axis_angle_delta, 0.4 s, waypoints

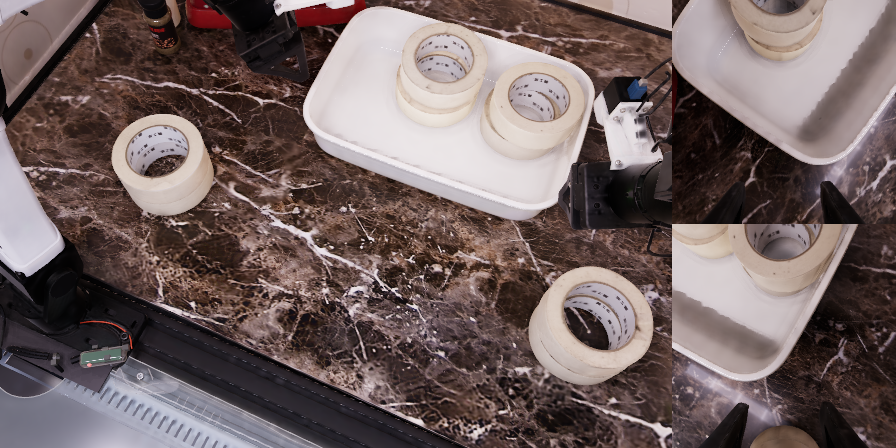R 333 -222 122, 40 27 -88, 48 -88 -5, 49. L 372 162 140, 25 -36 -90, -81 -58 1, 50. Camera -86 -96 717, 41 18 -89, 40 -92 0

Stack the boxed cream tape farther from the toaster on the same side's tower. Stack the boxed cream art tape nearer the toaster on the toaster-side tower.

right position: 9.5 9.1 -0.1; rotation: 0.09 -0.14 0.99 31.9; gripper: 5.1
left position: 12.6 -10.1 -1.3; rotation: -0.10 -0.23 0.97 27.9; gripper: 5.1
